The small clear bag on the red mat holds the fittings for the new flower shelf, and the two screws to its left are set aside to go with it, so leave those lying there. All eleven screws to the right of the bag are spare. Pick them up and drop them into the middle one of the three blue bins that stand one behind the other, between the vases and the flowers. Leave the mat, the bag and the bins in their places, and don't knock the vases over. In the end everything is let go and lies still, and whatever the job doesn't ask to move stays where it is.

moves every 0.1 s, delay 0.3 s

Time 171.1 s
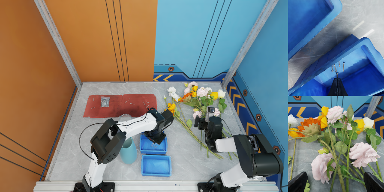C551 R591705376515541590599495486094 L511713338502600500576498435001

L498502499
L498502499
L498502499
L498502499
L499502499
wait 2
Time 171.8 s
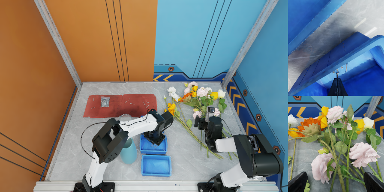C551 R591705376515541590599495486094 L510715338500600498577499436001

hold
L500500500500500500519
L500500500500500500519
L500500500500500500512
hold
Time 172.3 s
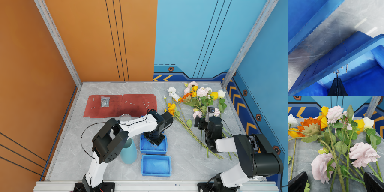C551 R591705376515541590599495486094 L510715338499600498577500436005

hold
hold
L501486501502499499500
L501472503503498499500
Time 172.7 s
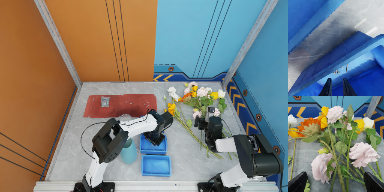C551 R591705376515541590599495486094 L510715338499600498577500436019

L506451514506497497500
L511430525509496494500
L513432547511495492500
L507446560510494494500
L492473572508493497500
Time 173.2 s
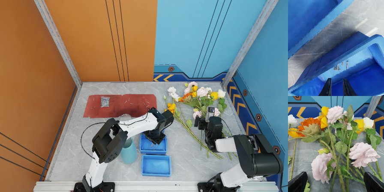C551 R591705376515541590599495486094 L511710340499600500578501437019

L482499575506494500500
L472513571505496500500
L469511570506498498500
L466505570509499495500
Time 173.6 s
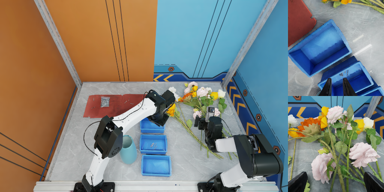C551 R591705376515541590599495486094 L515693360509599514583500444019

L465501572512500494500
L460502568512501493500
L458503566512501493500
L453504562511502492500
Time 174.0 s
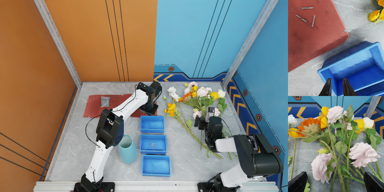C551 R591705376515541590599495486094 L502700381506598516587502451019

L451505559511502493500
L450508554511502493500
L451511551511503493500
L461515544510504494500
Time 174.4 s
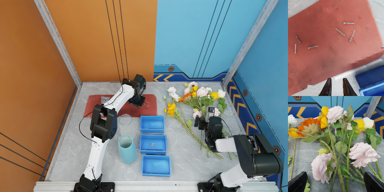C551 R591705376515541590599495486094 L484704399508597524590503456019

L469521537509504494500
L486522527507505495500
L497521521506505496500
L505511516506505496500
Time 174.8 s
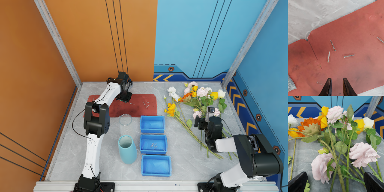C551 R591705376515541590599495486094 L465710412511595530592502460019

L507502513506504497500
L507497510505504497500
L507495509505504497500
L506495508504503497500
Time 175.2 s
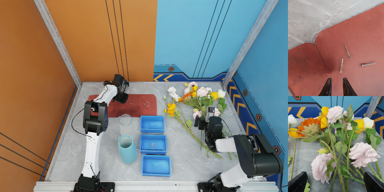C551 R591705376515541590599495486094 L460717416512594531591502459019

L506496508504503497500
L506496507504503497500
L506495507504503497500
L506495507504503497500
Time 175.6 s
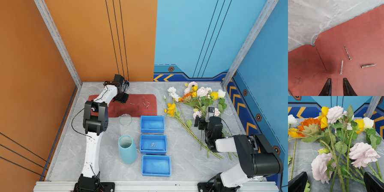C551 R591705376515541590599495486094 L460717416512594532591502459019

L506494507504503497500
L506494507504503497500
L506495507504503497500
L506494507504503497500
L505495506503502498500
L504495506503502498500
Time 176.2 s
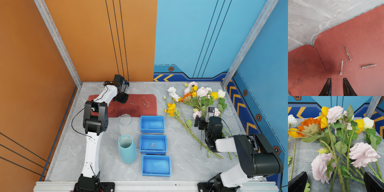C551 R591705376515541590599495486094 L461717416513594532591502459019

L504495506503502498500
L503495506503502498500
L504495505503502498500
L504495505503502498500
L504495505502502499500
L504495505502502499500
L503495505502502499500
L503495505502502499500
L503495505502501499500
L503495505502501498500
L504497506502503498500
L505500507502504498500
L507503507501505498500
L507503508501505498500
L508500510502506497500
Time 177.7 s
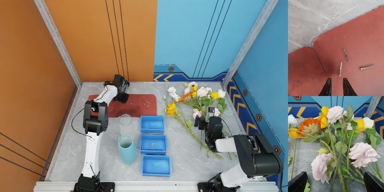C551 R591705376515541590599495486094 L461718417514593533590501457019

L500500500500500500500
L500500500
hold
L500496502
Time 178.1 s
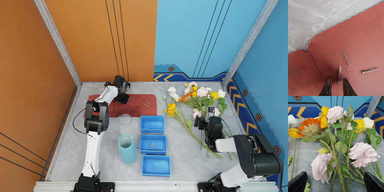C551 R591705376515541590599495486094 L462721417516594531589500455019

L500496502
L500496503
L500502501500500500500
L499508500499500500500
L500508500499500500495
L500507500499500500495
L500506500499500500494
L500506500499500500494
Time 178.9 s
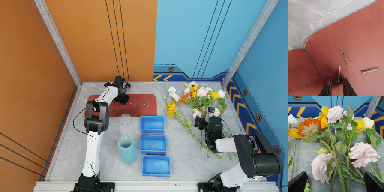C551 R591705376515541590599495486094 L462722417515594530589500455019

L500506500499500500495
L500506500499500500495
L500506500499500500495
L500506499499501500495
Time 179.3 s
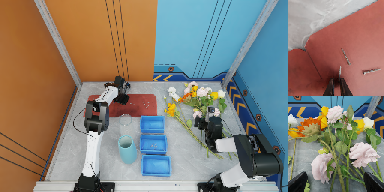C551 R591705376515541590599495486094 L462722417515594530589500455010

L501506499
L501506499
L501506499
L501488500500500499507
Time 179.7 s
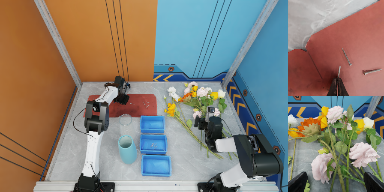C551 R591705376515541590599495486094 L462722417514594530589501455003

L501469502501500499500
L500457498
L499446496
L497447491
L496442489503501499500
L497439494506501498500
L498440498508501498500
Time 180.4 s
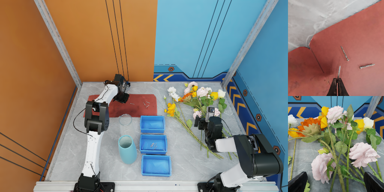C551 R591705376515541590599495486094 L461718415514595527589500455003

L498449502509501498500
L498458503508501498500
L498463504507500498500
L499465503507500498500
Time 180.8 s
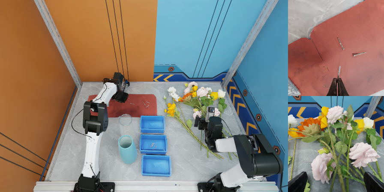C551 R591705376515541590599495486094 L461712412514596525589499455003

L499465504507500498500
L499465504507500498500
L499465504507500498500
L499465504507500498500
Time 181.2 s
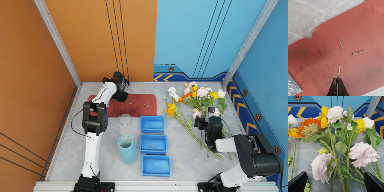C551 R591705376515541590599495486094 L461711412514596525589499455003

L499465504507500498500
L499465505507500498500
L499467505507500498500
L499473505506500498500
L499482504504500499500
L500486503503500499500
L500487503503500499500
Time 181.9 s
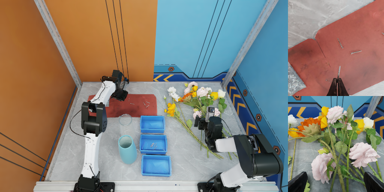C551 R591705376515541590599495486094 L461706412514595528589500455003

L500487503503500499500
L500487503503500499500
L500487504503500499500
L500487504503500499500
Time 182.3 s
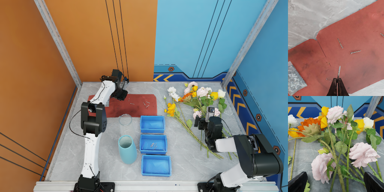C551 R591705376515541590599495486094 L460705412515595528589500455003

L500487504504500499500
L500489503503500499500
L500489503503500499500
L500489503503500499500
L500489503503500499500
L500489503503500499500
L507482497502501500500
L515474490
L535470475499501501500
L552469463497501502500
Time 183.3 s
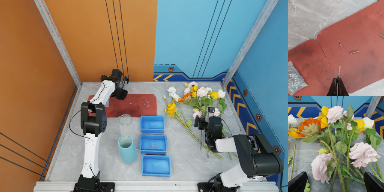C551 R591705376515541590599495486094 L461704412515595529589500455003

L567475450494502504500
L569484443491501505500
L561492439489498507500
L553495439489496508500
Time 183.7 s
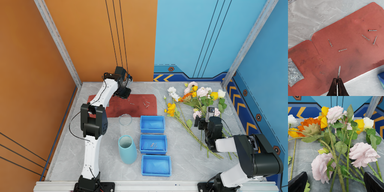C551 R591705376515541590599495486094 L470694406516594530588500453003

L548494438490495508500
L547491436491495508500
L543492432491496508500
L540495429492496508500
